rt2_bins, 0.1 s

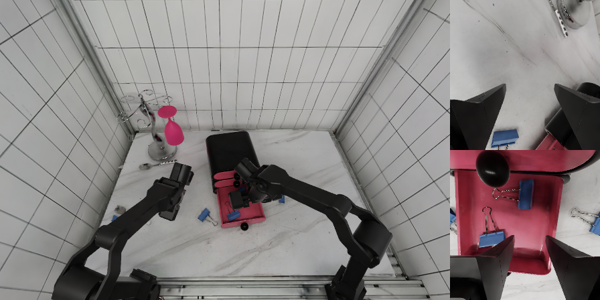R 296 -46 83, 19 9 -98, 24 -97 -4, 43. L 333 242 86, 51 13 -85, 82 -37 43, 67. Camera -41 58 802, 64 0 -77, 0 -100 0

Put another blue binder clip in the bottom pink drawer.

0 133 102 126 125 127 111 128 128 128 128 128 128 128 55
